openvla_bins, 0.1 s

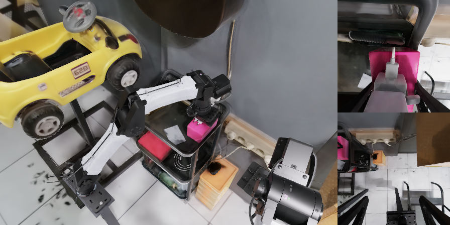R 246 193 563, 34 28 90, 72 54 -44, 95. L 139 31 952, 13 49 86, 77 49 -40, 70. Camera 862, 0 -62 -78

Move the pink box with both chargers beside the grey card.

128 128 128 128 128 128 255 126 132 132 126 126 130 148
